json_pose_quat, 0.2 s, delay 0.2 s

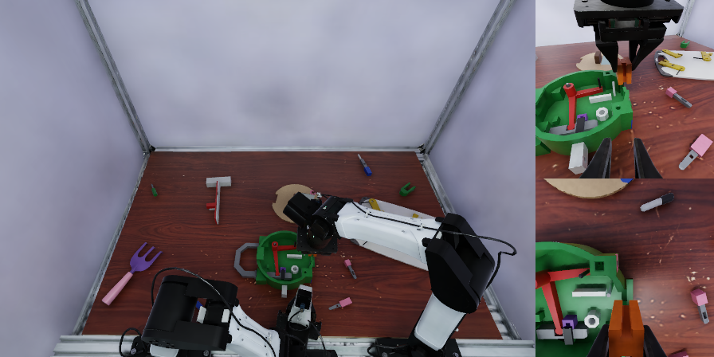R 256 -64 92, 26 -1 -97, -6 -100 -1, 24. L 124 -29 80, 94 -25 -24, -26 -97 0, 22. Camera -155 47 862, 66 2 -75, 1 -100 -2
{"right": {"position": [0.256, -0.064, 0.092], "rotation": [0.001, -0.991, 0.029, -0.129], "gripper": 0.024}, "left": {"position": [0.124, -0.029, 0.080], "rotation": [0.078, 0.780, -0.103, 0.613], "gripper": 0.022}}

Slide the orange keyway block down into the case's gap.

{"right": {"position": [0.256, -0.063, 0.085], "rotation": [0.007, -0.992, 0.022, -0.125], "gripper": 0.000}}
